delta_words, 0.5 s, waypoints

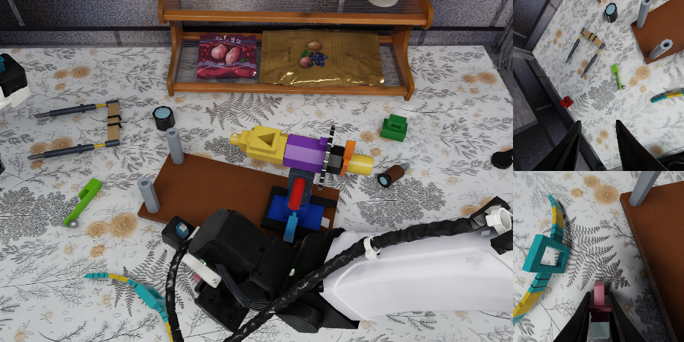R -60 571 219, -50 81 31, 52 -1 86, 25. L -328 389 305, -4 88 47, 75 33 -57, 49. Camera 590, 1 81 59, 100 -1 0

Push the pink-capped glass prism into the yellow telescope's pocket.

R left 26 up 63 away 3 tipaway 3 ccw 2 tipleft 8 close 25 L tipaway 0 close 1
